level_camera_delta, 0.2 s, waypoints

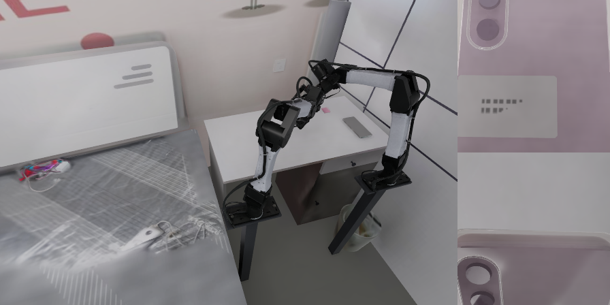R 345 699 1010, -55 81 19, 70 58 -42, 91. L 291 708 940, -10 66 75, 70 58 -41, 79. Camera 1061, 0 71 70, 100 0 0

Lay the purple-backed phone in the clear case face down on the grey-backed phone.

R496512506500503499501 L500500500500500500459
